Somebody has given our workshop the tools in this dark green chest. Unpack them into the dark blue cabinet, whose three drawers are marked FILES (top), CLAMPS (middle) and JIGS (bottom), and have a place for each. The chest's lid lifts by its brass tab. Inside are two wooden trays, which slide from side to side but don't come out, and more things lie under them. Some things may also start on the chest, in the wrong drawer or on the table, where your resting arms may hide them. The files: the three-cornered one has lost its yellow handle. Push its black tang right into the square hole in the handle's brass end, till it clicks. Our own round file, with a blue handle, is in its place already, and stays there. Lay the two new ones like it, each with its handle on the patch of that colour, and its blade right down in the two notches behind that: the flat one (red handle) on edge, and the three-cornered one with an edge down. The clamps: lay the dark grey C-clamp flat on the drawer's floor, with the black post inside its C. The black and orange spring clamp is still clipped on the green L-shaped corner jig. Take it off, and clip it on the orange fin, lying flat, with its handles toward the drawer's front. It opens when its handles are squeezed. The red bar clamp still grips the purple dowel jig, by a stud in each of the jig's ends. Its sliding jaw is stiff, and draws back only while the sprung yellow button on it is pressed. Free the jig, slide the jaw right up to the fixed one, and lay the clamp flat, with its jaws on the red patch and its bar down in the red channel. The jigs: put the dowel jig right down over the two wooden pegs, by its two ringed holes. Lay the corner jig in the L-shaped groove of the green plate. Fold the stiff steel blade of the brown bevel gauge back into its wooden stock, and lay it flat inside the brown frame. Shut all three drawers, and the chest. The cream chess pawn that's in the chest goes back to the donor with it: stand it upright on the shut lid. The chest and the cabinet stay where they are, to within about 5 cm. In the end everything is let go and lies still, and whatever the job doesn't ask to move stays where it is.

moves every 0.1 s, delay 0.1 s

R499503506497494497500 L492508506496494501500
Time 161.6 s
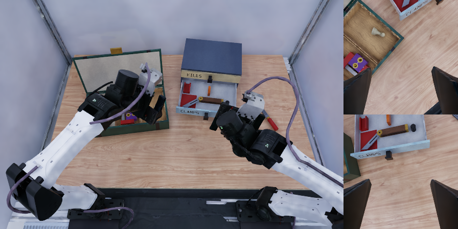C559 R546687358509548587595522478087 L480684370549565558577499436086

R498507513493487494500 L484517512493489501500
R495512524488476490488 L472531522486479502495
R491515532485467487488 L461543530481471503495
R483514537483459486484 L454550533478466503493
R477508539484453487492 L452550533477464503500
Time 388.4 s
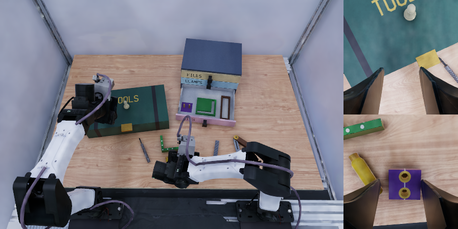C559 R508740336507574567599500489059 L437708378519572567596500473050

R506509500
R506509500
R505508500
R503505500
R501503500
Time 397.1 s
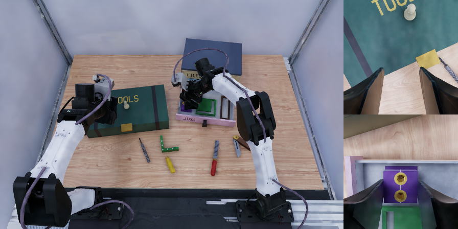C559 R512736407435576508514502599046 L437708378519572567596500473051

R500487501504500500490
R500492501
hold
R500505500
R501506499
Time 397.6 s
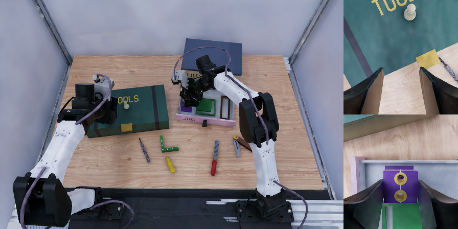C559 R511731408435575512514497599046 L437708378519572567596500473051

R500506499
R500505500
R500504500
R500504500
R500504500
R500504500
R500504500
R499504499
R498503499499500501490
R498503499
R499503499
R499504498
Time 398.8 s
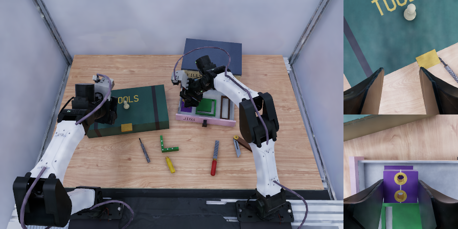C559 R511732408435575512514497599046 L437708378519572567596500473051

R499504498
R499506497497500500490
R499509497497500500490
R500511497496500500490
R500512497496500500490
R500510497496500500490
R499509497497500500490
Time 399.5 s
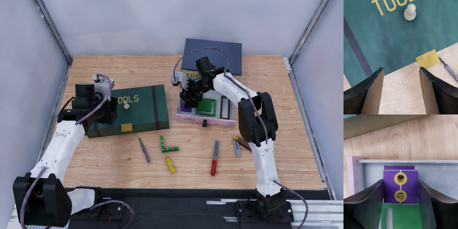C559 R511734408435575511514498599046 L437708378519572567596500473051

R499507497
R500507497
R500506498
R500505498
R499505499
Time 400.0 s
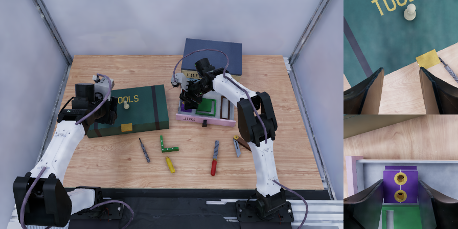C559 R512736407435576510514499599046 L437708378519572567596500473051

R499507499
R499510499
R499513499
R500512499
R499510499499500501490
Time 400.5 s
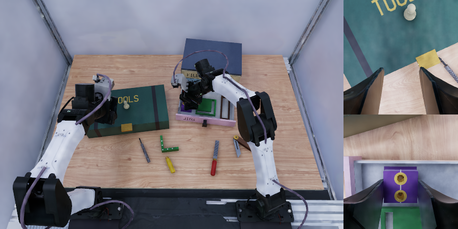C559 R511737407435576510514499599046 L437708378519572567596500473051

R499508500
R499505500
R499503500
R499503499
R500503499
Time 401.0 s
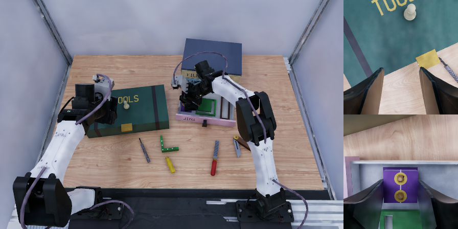C559 R511739408435575510514499599046 L437708378519572567596500473051

R499502499
R499502499
hold
hold
hold
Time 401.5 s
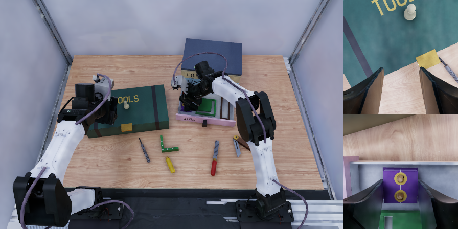C559 R511740408435575510514499599046 L437708378519572567596500473051

hold
hold
R500500499500500501514
R500500500500500500513
R500500499500500500511
hold
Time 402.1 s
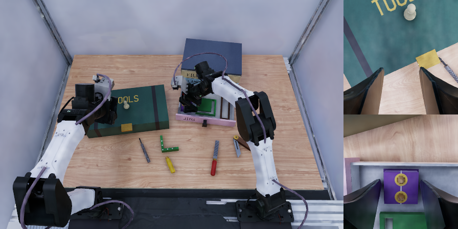C559 R511740407434575509514500599058 L437708378519572567596500473051

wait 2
R502495500
R502491500
R501478500
R501465500
R501459501
R501458502
R502468499
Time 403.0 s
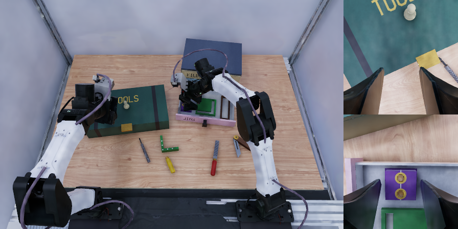C559 R511736408434575509514501599058 L437708378519572567596500473051

R502475498
R497473491499507497500
R492468484498514495500
R484460470495525489493
R479455458493534485493
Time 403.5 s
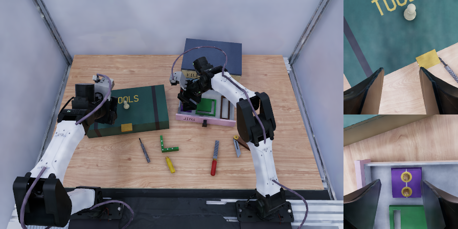C559 R509733404437577508520506598057 L437708378519572567596500473051

R476455454492542483491
R480462451491548482495
R487476450492553484493
R491484452495557486500
R492490454502558490495
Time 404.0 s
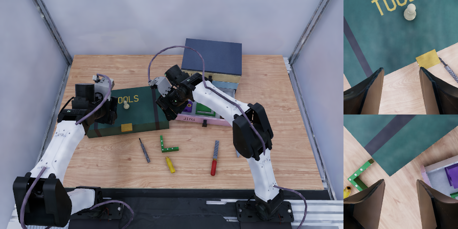C559 R494723383457588519558511581045 L437708378519572567596500473051

R491493455508559493500
R489497458514559496500
R484498464519559499500
R490504484519546501500
R499510502517534501500
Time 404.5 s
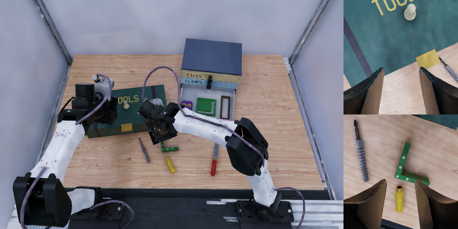C559 R485728358484591537593502536042 L437708378519572567596500473051

R510515516513522500500
R513515524511516499500
R509511521510510499500
R507508519509507498500
R507504517508505497500
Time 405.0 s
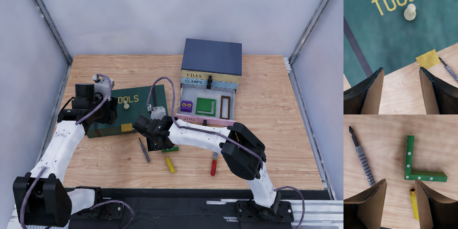C559 R484734356490589545598503517042 L437708378519572567596500473051

R508502516508505496500
R509501515507504496500
R510500515507504496500
R510500515507504496500
R511500514507504495500
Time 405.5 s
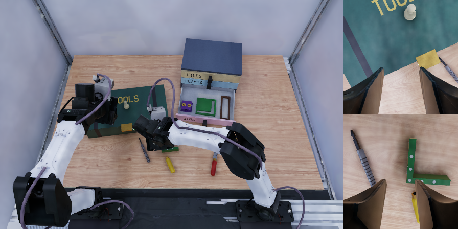C559 R483735357489588547599504516042 L437708378519572567596500473051

R510500513506504496500
R508500510505503496500
R506500507503502497500
R503500504
hold
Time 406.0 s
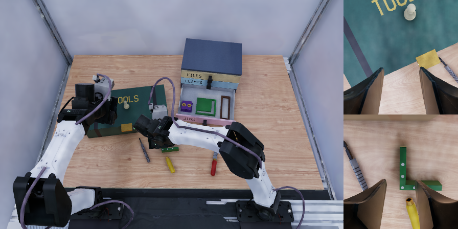C559 R486735360494586551599499513042 L437708378519572567596500473051

hold
R499498499
R499498499
R499498499
R499498499
R499498499
R499498499
R499498499
R498498499
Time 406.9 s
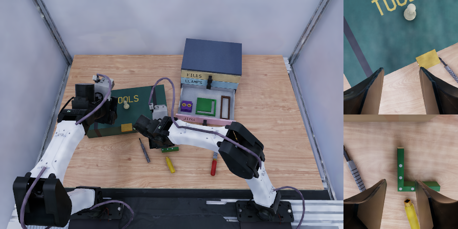C559 R486735361495585552599498513042 L437708378519572567596500473051

R498498500
R498498500
R498499500
hold
hold
hold
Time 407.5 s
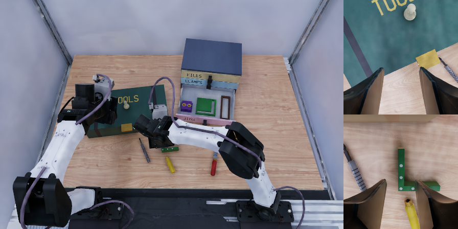C559 R486735361495585552599498513042 L437708378519572567596500473051

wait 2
R500503500
R499505501
R499509501
R499513501
R499513501
R499513502
R500514501
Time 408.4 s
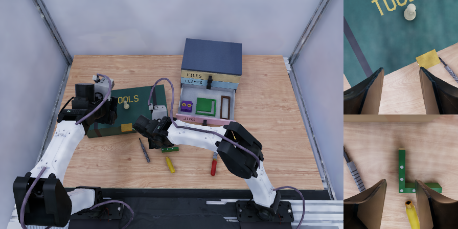C559 R486736361495585552599498513042 L437708378519572567596500473051

R501517500
R503518499
R503519499
R503515499
R502512499
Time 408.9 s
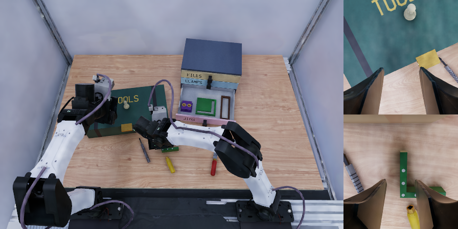C559 R485739361494585552599499513042 L437708378519572567596500473051

R502510499
R503509499
R503509498
R504509498
R503508498
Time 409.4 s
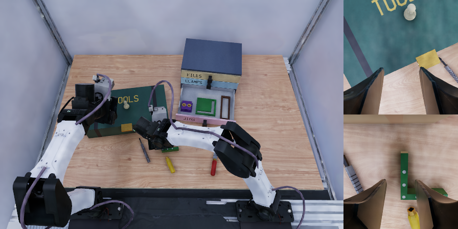C559 R485740361494585552599499513042 L437708378519572567596500473051

R501505499
R499501501
hold
hold
hold
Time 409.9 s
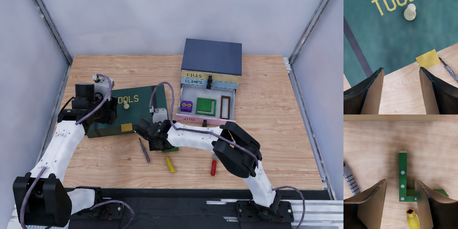C559 R486741361494585552599499513042 L437708378519572567596500473051

hold
hold
R501500499500500500460
R501500499500500500460
R501500499500500500474
R501500499500500500492
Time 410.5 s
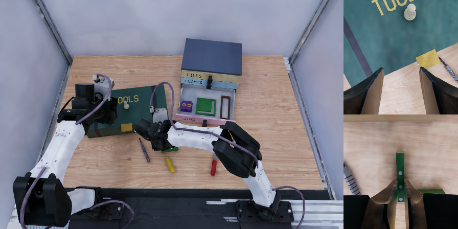C559 R486742361494585552599499513010 L437708378519572567596500473051

R501500499500500500492
R501500499500500500492
R501489499
R501478499
R512458499499497499492
R524439498498494499492
R540423503498487499492
R549414508499480501492
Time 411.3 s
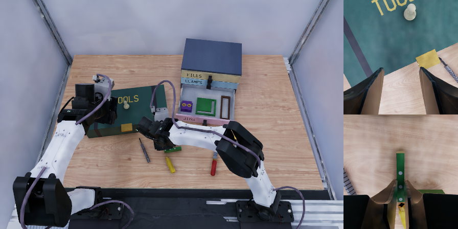C559 R490737360496587548599496516010 L437708378519572567596500473051

R557429516502469502492
R560453519503459500492
R554477523505451499492
R541486529507446502492
R530486534510442506492
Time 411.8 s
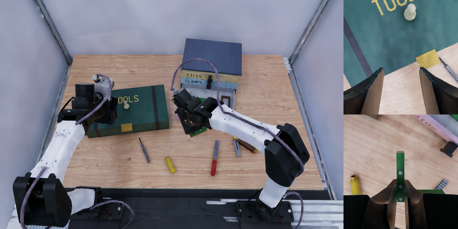C559 R515719368480588543589497546010 L437708378519572567596500473051

R525482536513440509492
R523479541515440511492
R523479544517439512492
R516484555520445512492
R508489566521451512492
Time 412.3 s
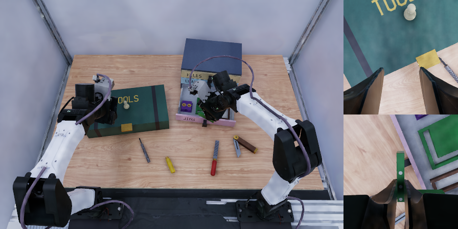C559 R534720383454584529550497587010 L437708378519572567596500473051

R496501548517463510492
R488509527513473508492
R484508507509482507492
R482505504508488507492
R484504504505492507492
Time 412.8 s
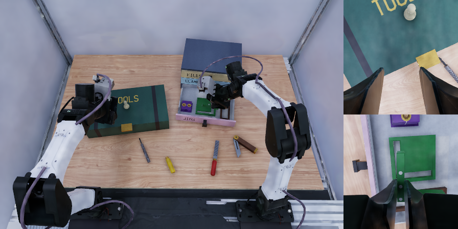C559 R539726398442578522521487597010 L437708378519572567596500473051

R486503504504494506492
R486498505503495506492
R487495503503496505492
R487493503503496505492
R488492502502496505492
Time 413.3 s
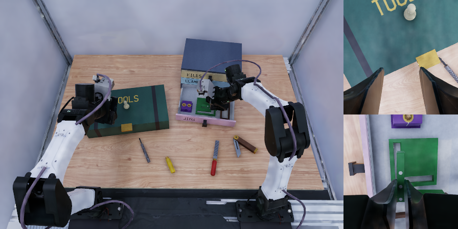C559 R538729398441577523518486597010 L437708378519572567596500473051

R488493501502496505492
R488492501502496505492
R489493501502496505492
R491494501501497504492
R494495501501498502492
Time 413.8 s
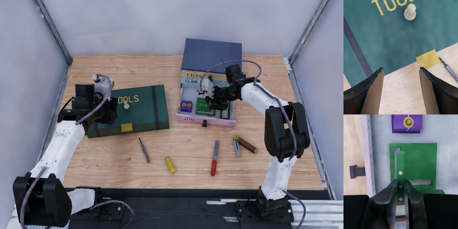C559 R536728398438575522517485597010 L437708378519572567596500473051

R497496502
R499497502
R500497503
R500497503
R500497503
R500498503
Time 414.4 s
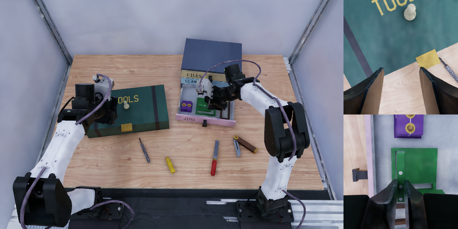C559 R535728398436574521515485598010 L437708378519572567596500473051

hold
hold
R501502499
R501501499
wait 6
R502504499
R502507499
R502512499501501500492
R503516499
R503517499
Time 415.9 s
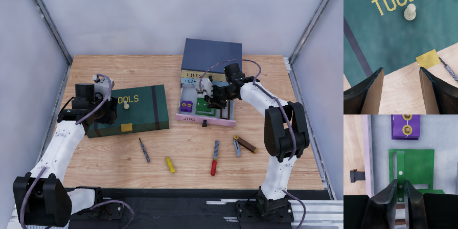C559 R535728399436573522515484597010 L437708378519572567596500473051

R503517499
R502516500
R503516499
R503518497
R503518497
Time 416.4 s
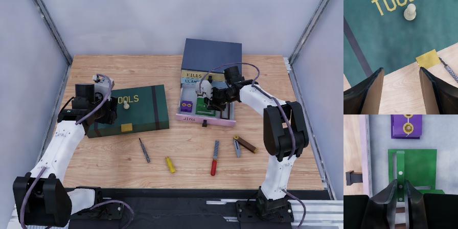C559 R535731399436573523515483597010 L437708378519572567596500473051

R503517497
R503516498
R503513498
R503512498
R503511497
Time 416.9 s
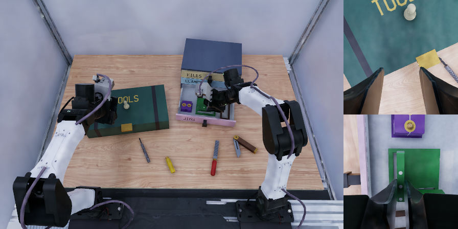C559 R535734399436573523515483597010 L437708378519572567596500473051

R503510496
R504510496
R504510496
R503508497
R502504499
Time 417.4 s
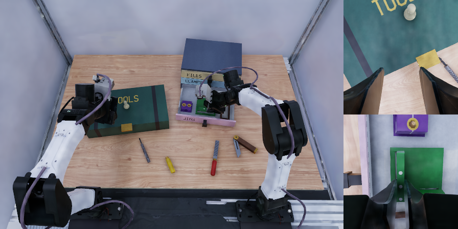C559 R535735398436573523515483597010 L437708378519572567596500473051

hold
hold
hold
hold
hold
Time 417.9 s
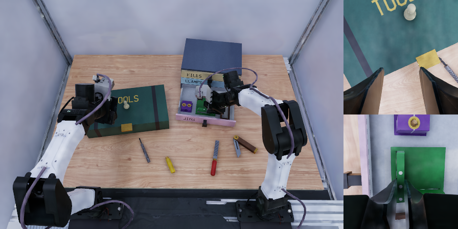C559 R535736398436573523515483597010 L437708378519572567596500473051

R502500498
R504501496
R507501493
R511501490501501501492
R512503490497501498492
R512505489492501496492
R508505492487501492492
R507507495483501489492
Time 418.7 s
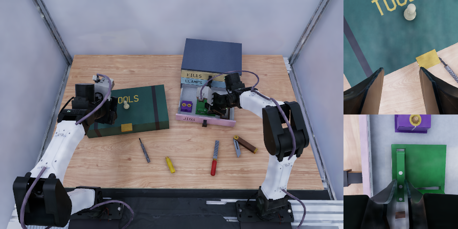C559 R536737398436573524515482597010 L437708378519572567596500473051

R507507494484501489492
R506507494486501489492
R505506494487501489492
R504505495488501491492
R504504496490501492492
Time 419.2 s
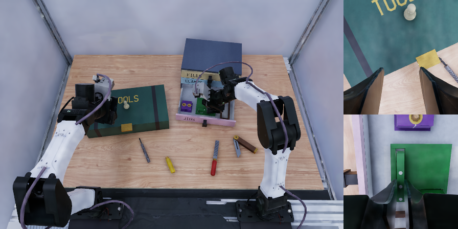C559 R536738399442581514515493599010 L437708378519572567596500473051

R503503497493501494492
R503502497495501495492
R502501497496501496492
R502501497497500497492
R502501497497500497492
